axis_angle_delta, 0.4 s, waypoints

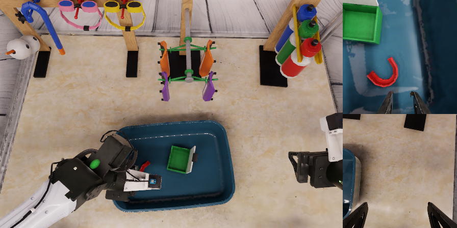R 252 -329 218, 52 6 -85, 10 -100 -1, 87. L 190 96 69, -2 -41 -91, -100 7 -1, 31. Camera 154 -4 754, 34 1 -94, 2 -100 0

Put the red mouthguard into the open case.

right position: 0.0 0.0 0.0; gripper: 8.8
left position: 0.9 -0.6 -0.4; rotation: 0.71 -0.33 0.63 2.5; gripper: 3.1
